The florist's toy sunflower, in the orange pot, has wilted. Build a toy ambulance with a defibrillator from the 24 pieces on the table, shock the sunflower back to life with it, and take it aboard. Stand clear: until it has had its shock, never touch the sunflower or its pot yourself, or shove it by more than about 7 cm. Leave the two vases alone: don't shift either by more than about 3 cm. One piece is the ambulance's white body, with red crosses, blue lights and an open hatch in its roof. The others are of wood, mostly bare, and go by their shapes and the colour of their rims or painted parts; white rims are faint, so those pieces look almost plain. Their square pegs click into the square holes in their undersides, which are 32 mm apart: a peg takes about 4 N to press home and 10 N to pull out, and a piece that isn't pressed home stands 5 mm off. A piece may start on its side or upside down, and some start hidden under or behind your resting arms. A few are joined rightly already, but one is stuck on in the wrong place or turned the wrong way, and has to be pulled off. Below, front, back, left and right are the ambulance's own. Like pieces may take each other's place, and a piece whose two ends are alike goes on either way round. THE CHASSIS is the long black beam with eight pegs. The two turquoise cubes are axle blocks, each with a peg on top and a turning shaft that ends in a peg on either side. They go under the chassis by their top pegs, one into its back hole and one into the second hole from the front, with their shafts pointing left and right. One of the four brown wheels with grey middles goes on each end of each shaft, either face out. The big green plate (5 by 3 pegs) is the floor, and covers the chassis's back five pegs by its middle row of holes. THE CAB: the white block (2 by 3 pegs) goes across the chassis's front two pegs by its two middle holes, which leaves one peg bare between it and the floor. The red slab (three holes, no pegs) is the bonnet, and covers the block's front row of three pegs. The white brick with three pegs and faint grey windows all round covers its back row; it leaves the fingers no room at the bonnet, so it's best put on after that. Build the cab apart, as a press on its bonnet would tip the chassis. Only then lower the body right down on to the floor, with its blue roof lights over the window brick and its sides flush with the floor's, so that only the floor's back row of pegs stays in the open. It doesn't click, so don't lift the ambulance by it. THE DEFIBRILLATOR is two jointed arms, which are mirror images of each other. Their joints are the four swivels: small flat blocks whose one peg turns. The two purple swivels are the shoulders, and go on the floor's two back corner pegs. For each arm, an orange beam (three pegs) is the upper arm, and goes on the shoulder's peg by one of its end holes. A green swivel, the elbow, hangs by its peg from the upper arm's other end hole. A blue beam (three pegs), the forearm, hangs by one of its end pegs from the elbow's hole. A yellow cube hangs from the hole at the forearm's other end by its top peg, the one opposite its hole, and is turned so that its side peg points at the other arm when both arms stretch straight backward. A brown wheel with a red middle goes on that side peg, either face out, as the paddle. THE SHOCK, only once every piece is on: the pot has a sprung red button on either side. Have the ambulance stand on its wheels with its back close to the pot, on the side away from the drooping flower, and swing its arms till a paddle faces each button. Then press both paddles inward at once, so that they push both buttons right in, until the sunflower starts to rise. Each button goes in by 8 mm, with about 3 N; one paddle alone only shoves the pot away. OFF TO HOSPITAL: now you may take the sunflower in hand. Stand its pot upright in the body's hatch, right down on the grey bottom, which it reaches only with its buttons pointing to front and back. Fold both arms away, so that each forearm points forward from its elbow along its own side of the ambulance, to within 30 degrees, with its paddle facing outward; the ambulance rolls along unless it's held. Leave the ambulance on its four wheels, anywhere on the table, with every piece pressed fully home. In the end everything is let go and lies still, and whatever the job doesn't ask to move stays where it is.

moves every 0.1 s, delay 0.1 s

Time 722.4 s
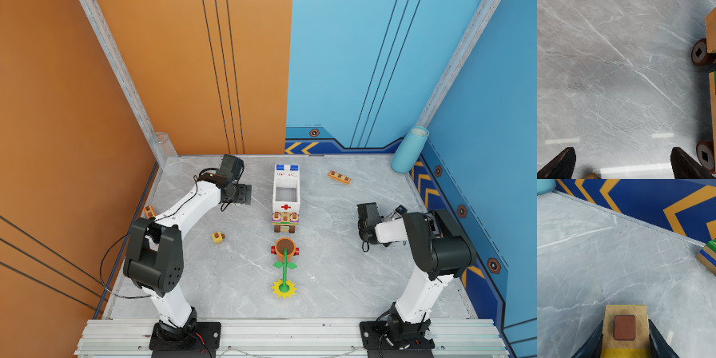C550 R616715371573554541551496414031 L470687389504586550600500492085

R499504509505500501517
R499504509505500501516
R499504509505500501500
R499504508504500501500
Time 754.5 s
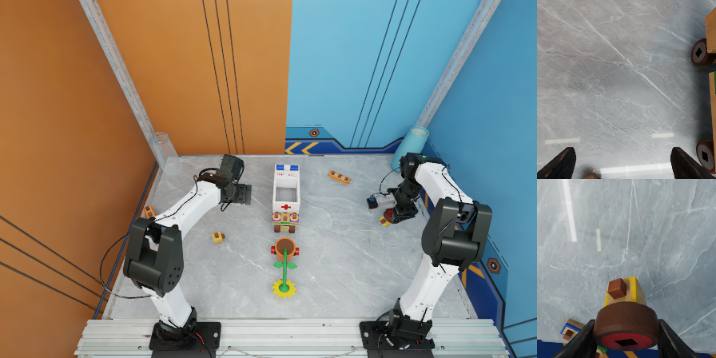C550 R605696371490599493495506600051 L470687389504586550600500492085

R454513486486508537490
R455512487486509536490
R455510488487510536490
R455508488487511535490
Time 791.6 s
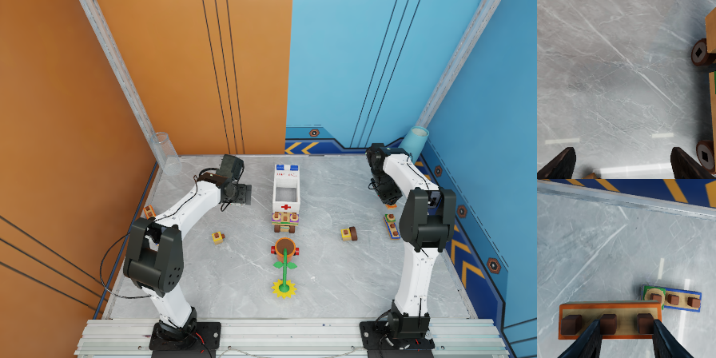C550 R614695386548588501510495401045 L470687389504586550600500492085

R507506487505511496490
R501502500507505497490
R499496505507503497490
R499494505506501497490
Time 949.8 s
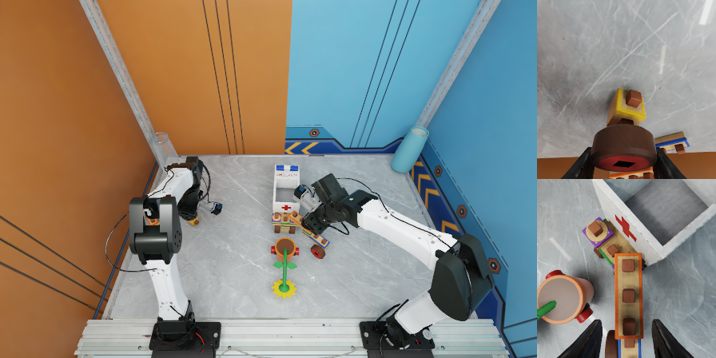C550 R531685362465587534568498574045 L424704382472596505486501401051

L499501501
L499501501
L499501501
L499501501
L499501501
L499501501
L499502501
L499502500
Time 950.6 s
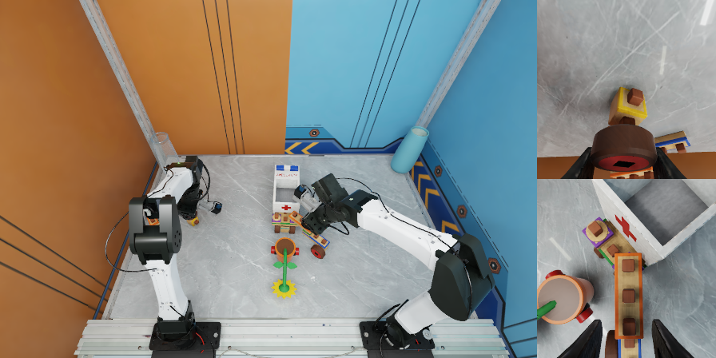C550 R531685362465587534568498574045 L424703382472596505486501401051

L500502500
L500503500
L500503500
L500503500
L500503500
L500503500
L500503500
L500503500
L500503500
L500503500
L500504499
L500504499
L500504499
L500503499
L499504498
L499504497
L499504498
L500504498
L500504498
L500504498
L500504498
L500504498
L500504498
L500504498
L500504498
L500504498
L500504497
L500503497
L500502498
hold
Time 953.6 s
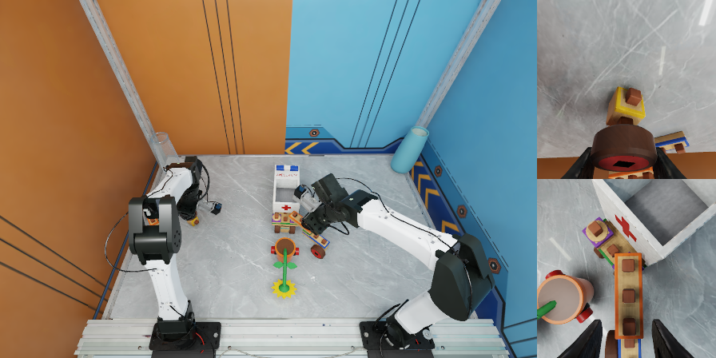C550 R531685362465587534568498574045 L424704382472596504486501401051

hold
hold
L500501500
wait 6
L500501501
L500501502
hold
hold
L500498502
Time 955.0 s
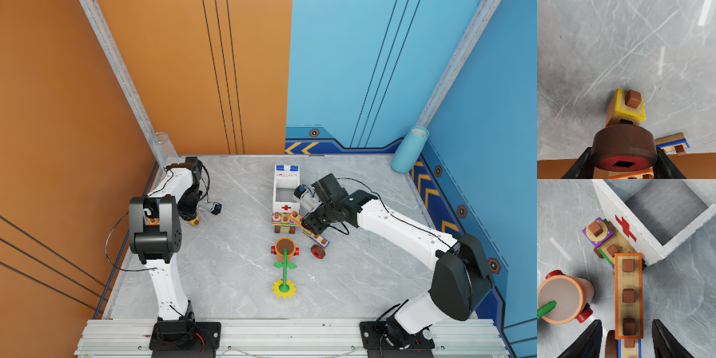C550 R531685362465587534568498574045 L424705382472596504486500401051

L500498502
L500498502
L500498502
L500498502
L500498502
L500498502
L500498502
L500498502
L500498502
L500498502
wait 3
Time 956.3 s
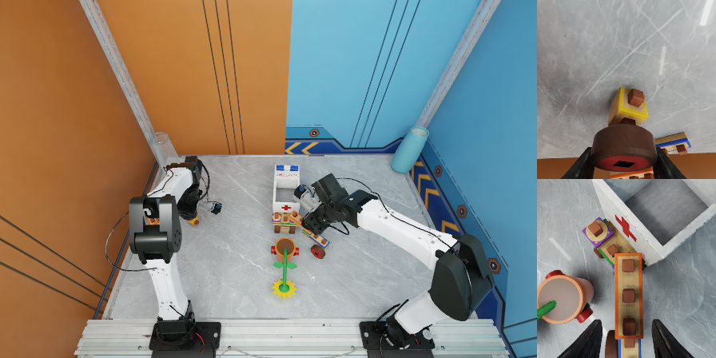C550 R531685362465587534568498574045 L424704382472596505486501401051

hold
L501500499
L501500498
L501500498
L501500498
L501501498
L501500498
L501501498
L501501498
L501500498
L501501497
L501501498
L501500498
L501501497
L501500498
L501501498
L501500498
L501501498
L501501498
L501501498
L501501498
L501500497
L501501497
L500501497
L501501497
L501501497
L501501497
L501501497
L501501497
L501501497
L500503497
L500505496498500500490
L501507496
L501508497497500500490
L501510497497500500490
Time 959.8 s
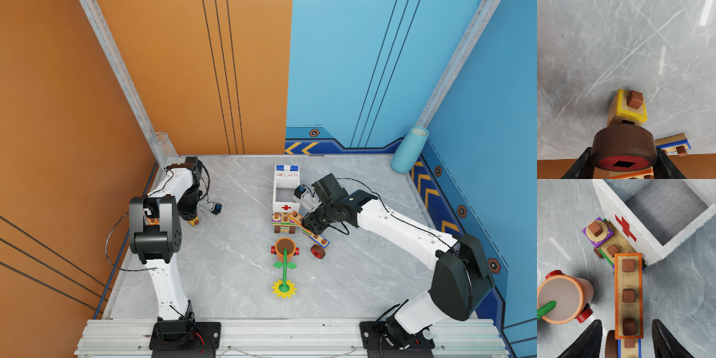C550 R531685362465587534568498574045 L424705382472596504486501401051

L501511496497500499490
L501511496497500499490
L502513495496500499490
L502512495496500499490
L502512495496500499490
L503517493494500498490
L504522491493500498490
L505528488491500496490
L507533485489500495490
L507533484489500495490
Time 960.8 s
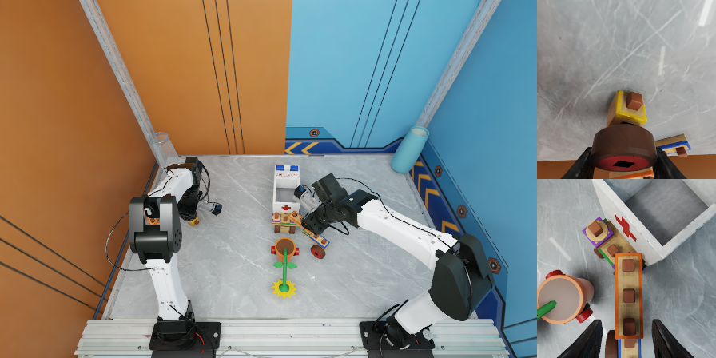C550 R531685362465587534568498574045 L424706382473596503486499401051

L505526487491499497490
L505522487492499497490
L503517491494500498490
L501511494496500499490
L500506497498500500490
L498501500500500501490
L498501500
L499501500
L498501500
L498501500
L498502500
L498501500
L498501500
L499501500
L498493501501499501490
L498485502
L498476503502500502490
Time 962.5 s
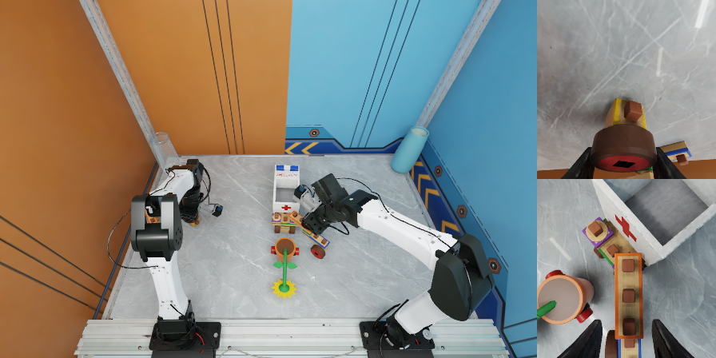C550 R531685362465587534568498574045 L424708381473596502486498401051

L497467504503500502490
L497466504504500502490
L498467502504500502490
L498473500504500501490
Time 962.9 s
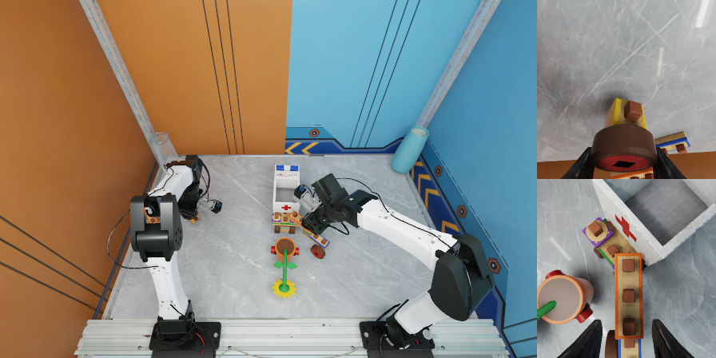C550 R531685362465587534568498574045 L424703383473596503486499401051

L498479500503500501490
L498483500
L498485501
L498485502503500501490
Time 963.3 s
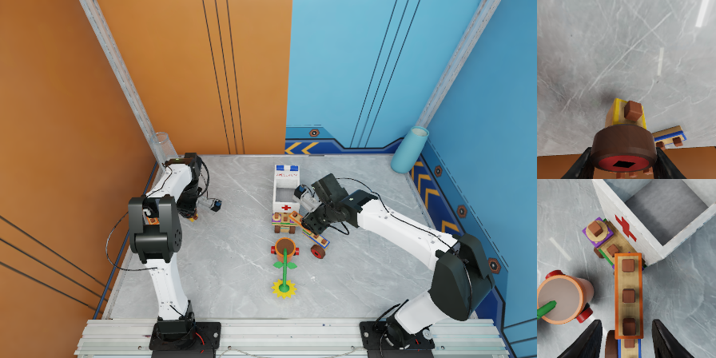C550 R531685362465587534568498574045 L424701382473596503486499401051

L498485503503500501490
L498485503503500501490
L498485503503500501490
L498486503503500501490
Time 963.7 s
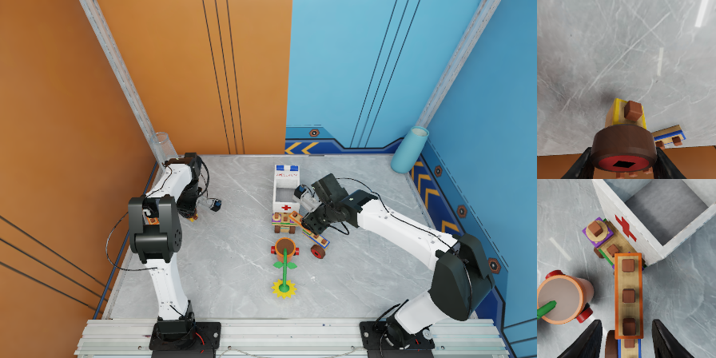C550 R531685362465587534568498574045 L424701382473596503486499401051

L498487503503500501490
L498487503503500501490
L498487503503500502490
L498487503503500502490
L498487503503500501490
L498487503503500501490
L498487503503500501490
L498487503503500501490
L498487503503500501490
L498487503503500501490
L498488502503500501490
L498490501
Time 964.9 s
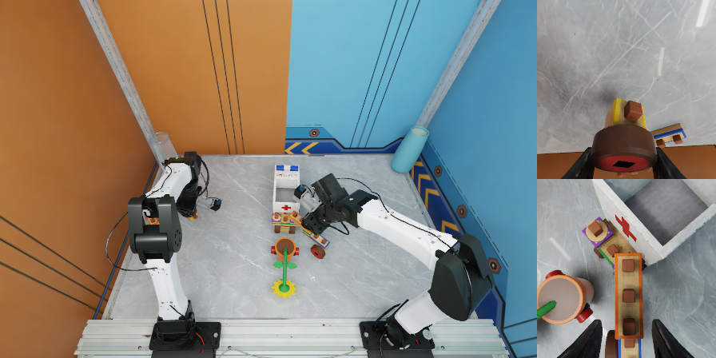C550 R531685362465587534568498574045 L424699383473596504486500401051

L498493500
L498497500
L498498500
L498498501
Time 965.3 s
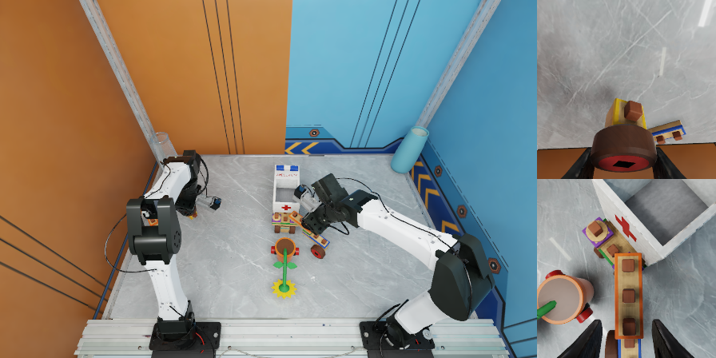C550 R531685362465587534568498574045 L424698383473596505486501401051

L498498500
L498498501
L499495500503494502490
L500491499505488503490
L502493497511477505490
L504495495515467506490
L507500494519461507490
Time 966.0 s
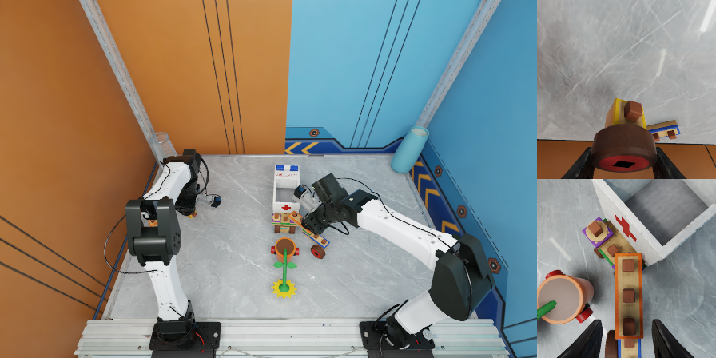C550 R531685362465587534568498574045 L424695382470595507502508400051

L506506494521458507490
L504508495524456506490
L502507497527455506490
L502505499529456505490
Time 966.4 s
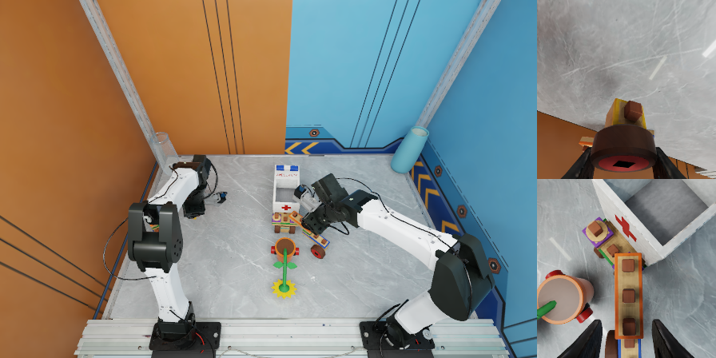C550 R531685362465587534568498574045 L428697379461592510537526411051

L502503500531456504490
L502503500533457503490
L502503499534457502490
L502503500535458502490
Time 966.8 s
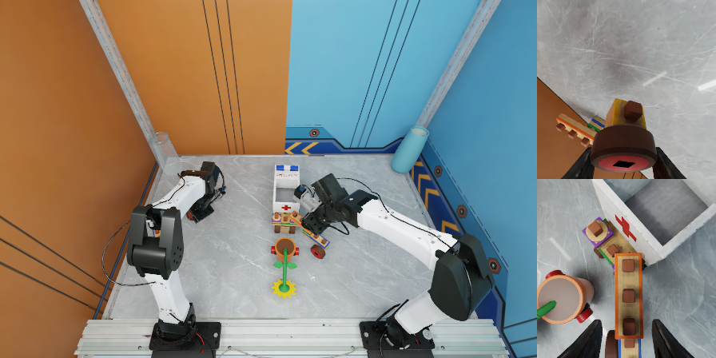C550 R531685362465587534568498574045 L430699377453587517566547441051

L501503500536459501490
L501503501537459500490
L501502500538460499490
L501501500540461498490
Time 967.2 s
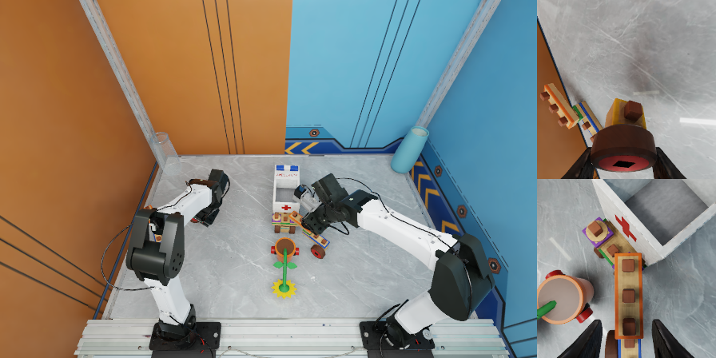C550 R531685362465587534568498574045 L432700376447581523580557484051

L501501500541462497490
L501501499542463496490
L501500500542464495490
L501500500543465494490
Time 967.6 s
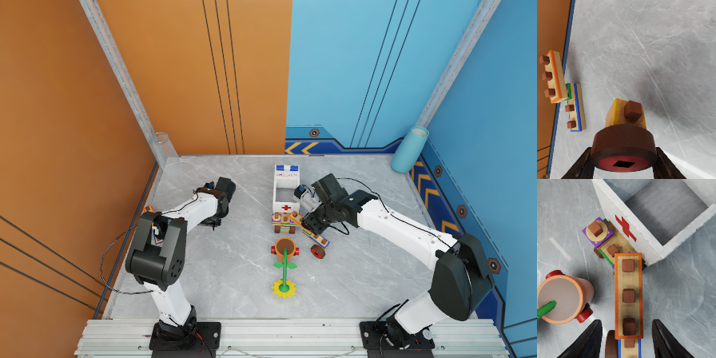C550 R531685362465587534568498574045 L434702374441575531581551530051

L501499500543466494490
L501499499544467493490
L501499498544468492490
L500499497545469491490
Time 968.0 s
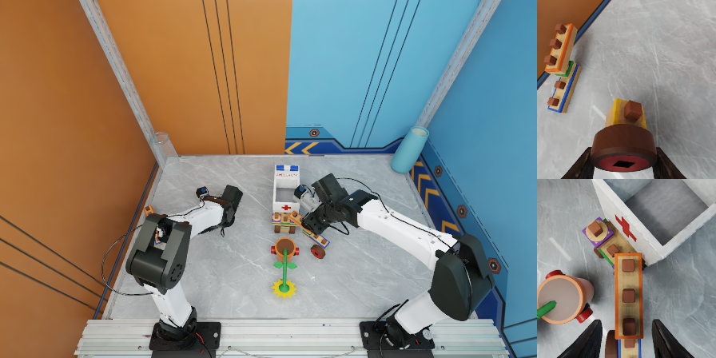C550 R531685362465587534568498574045 L436703373438569538571530563051

L500498498545470490490
L500499497546472489490
L501500497546473488490
L499506497537478491490
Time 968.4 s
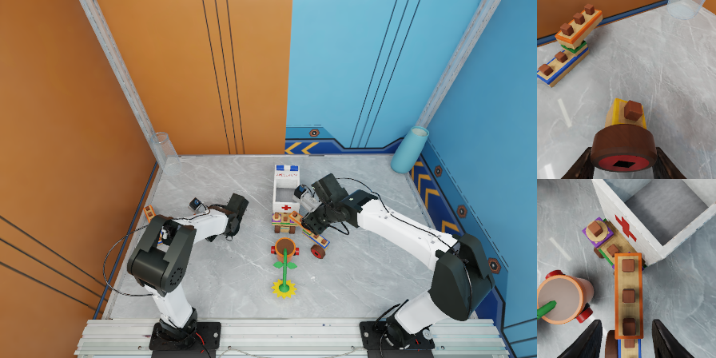C550 R531685362465587534568498574045 L438704372434560546550488586051

L498512499529483494490
L496515500519489498490
L495519498511493502490
L495514497506496504490
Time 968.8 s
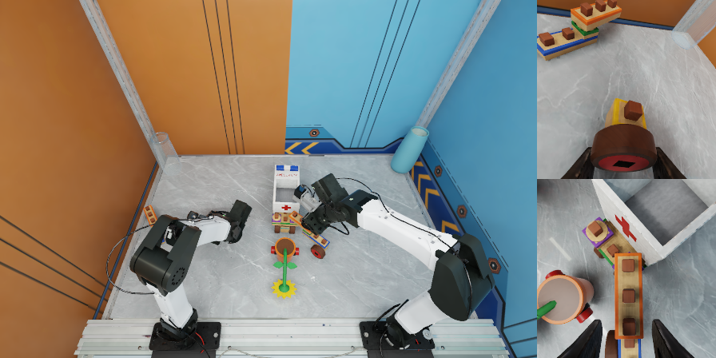C550 R531685362465587534568498574045 L439707372433555550536465586051

L495508497504497504490
L495505496502498505490
L494505495501498506490
L494506494500498506490
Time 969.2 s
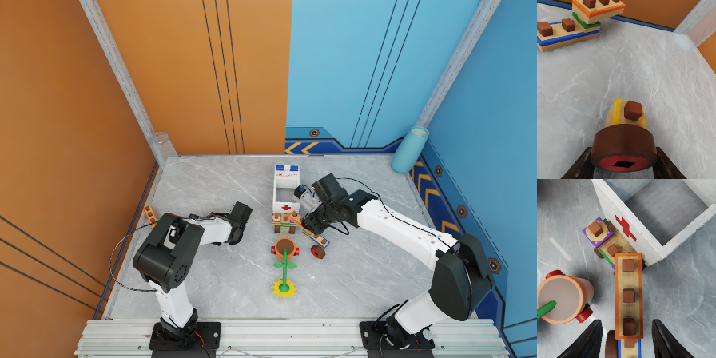C550 R531685362465587534568498574045 L439708373433554551535462586051

L494506494500498506490
L494506494500499506490
L494506494499499506490
L494506494499499507490
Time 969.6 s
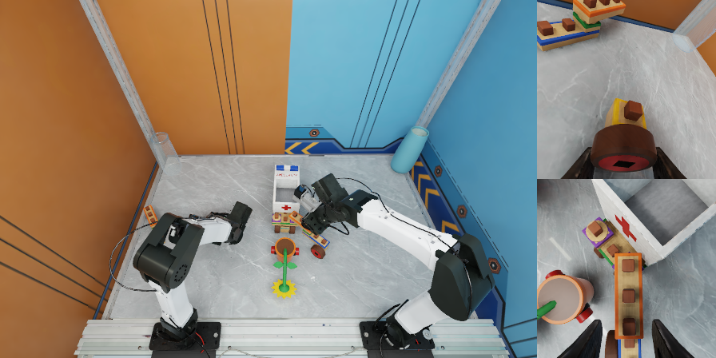C550 R531685362465587534568498574045 L439707373433554551534461586051

L494506494499499507490
L494506494499499507490
L494506494499499507490
L494506494499499507490
L494506494499499506490
L495506494499499505490
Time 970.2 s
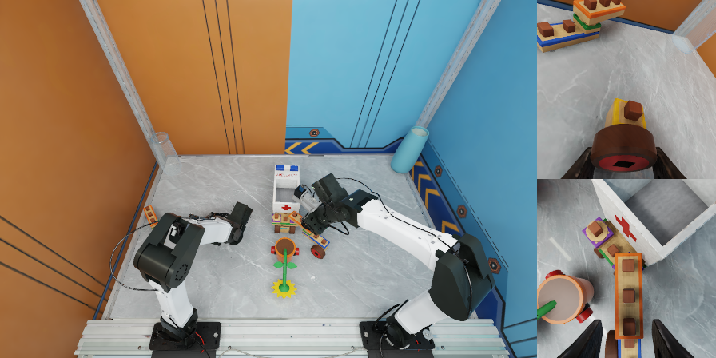C550 R531685362465587534568498574045 L439708372432553551535462586051

L496503496499499504490
L497501498
L498502498
L498502498
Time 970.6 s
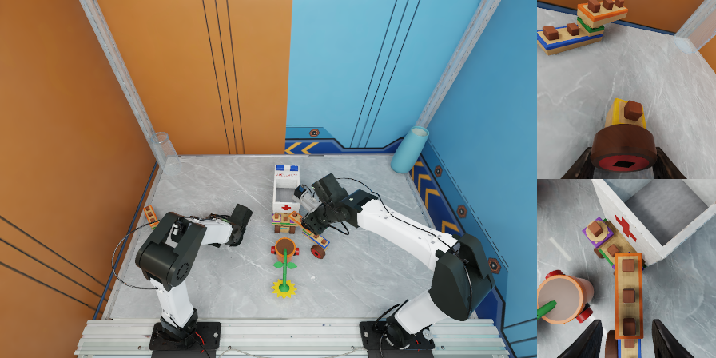C550 R531685362465587534568498574045 L438709372431552550535463586051

L498502498
L498501499
L498501499
L498501499
L498501499
L498501499
L499501499
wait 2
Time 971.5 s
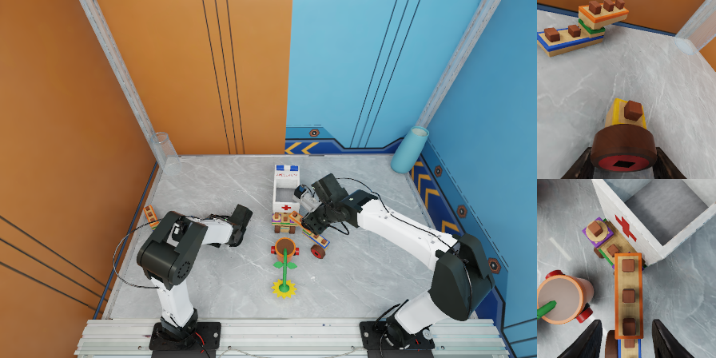C550 R531685362465587534568498574045 L438709372430551550535464586051

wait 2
L500503499
L500507499
L500509499500501501490
L500510499
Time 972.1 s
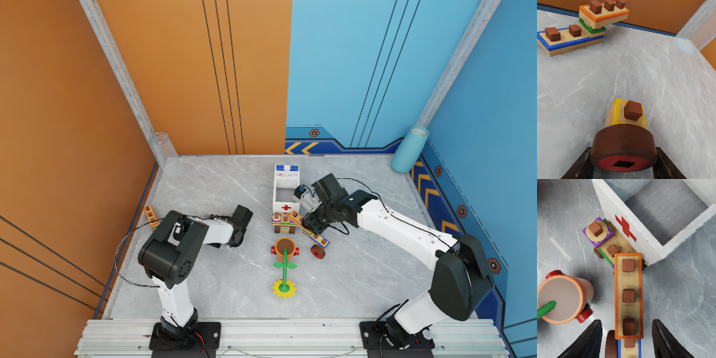C550 R531685362465587534568498574045 L438710372429550550536464586051

L500509499
L500508500
L500505501
L499503500
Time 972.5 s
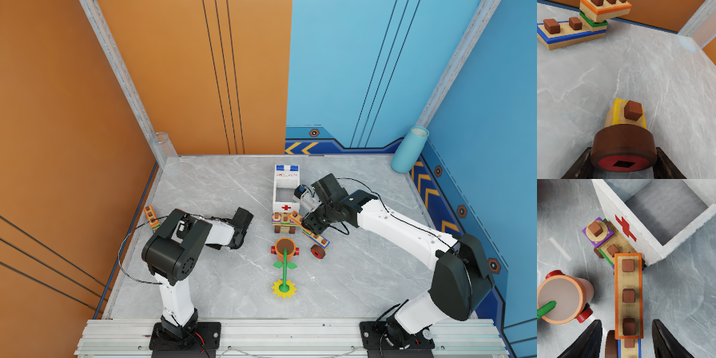C550 R531685362465587534568498574045 L438712372429550550536464586051

L500502500499501500517
L499502499499501500517
L499502499499501500516
L499502498
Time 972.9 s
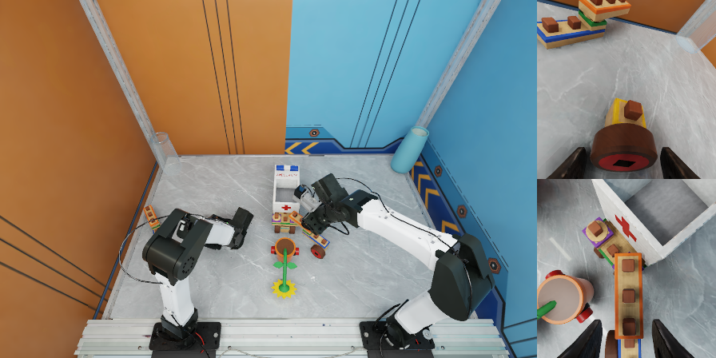C550 R531685362465587534568498574045 L438712372430550551536463586067

L499502498
L499502498
L502500497
L504498495
L508495492
L510491490
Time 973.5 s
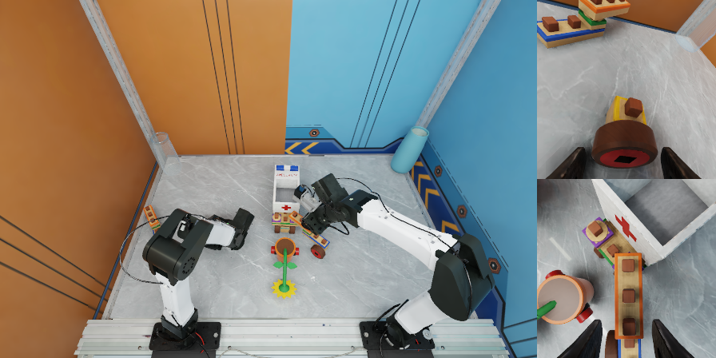C550 R531685362465587534568498574045 L439713371430549551537464586067

L512487490
L513483491
L512480492
L510478491
